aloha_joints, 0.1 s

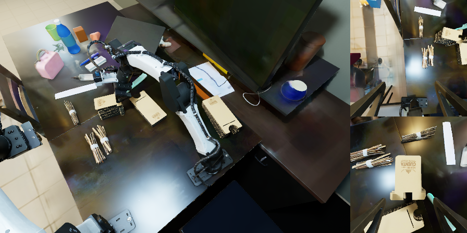R joints 14 130 123 -66 -26 -60, 474 -34 130, 15 49 -86, 98 -22 4, 94. L joints 14 77 98 -84 6 10, 273 278 303, 47 0 -89, 3 -100 2, 94. Camera -111 23 767, 45 -29 -85, -53 -85 1
[0.243, 1.347, 1.717, -1.471, 0.111, 0.181, 1.00, 0.243, 2.271, 2.144, -1.145, -0.461, -1.048, 1.00]

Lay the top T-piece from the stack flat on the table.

[0.243, 1.347, 1.717, -1.471, 0.111, 0.181, 1.00, 0.243, 2.292, 2.104, -1.121, -0.468, -1.046, 1.00]
